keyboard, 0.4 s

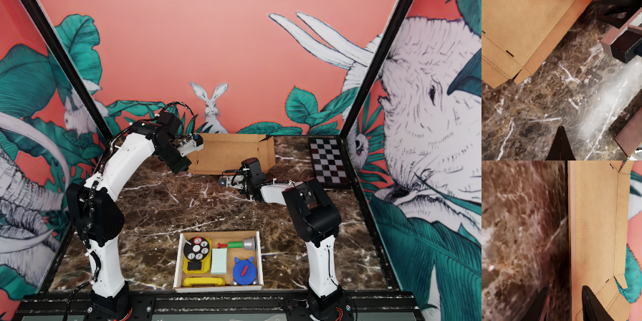R 6 830 595, -31 65 69, 3 -72 70, 30. L -195 696 539, 26 94 21, 63 0 -78, 0. Camera 870, 0 77 64, 100 0 0

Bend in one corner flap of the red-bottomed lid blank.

R> f2 w2
